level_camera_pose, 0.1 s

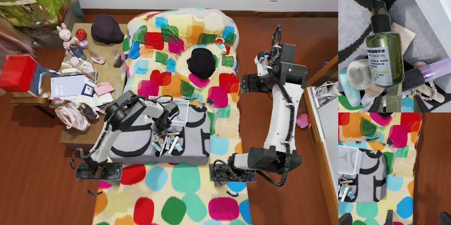R 332 652 459, -1 88 47, 100 1 1, 94. L -47 1063 441, 0 100 0, 73 0 69, 33. Camera 1132, 0 88 47, 100 1 0
R583663365499588547600501501094 L488766360500600500573500569033

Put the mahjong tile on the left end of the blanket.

L488767360500600500573500569032
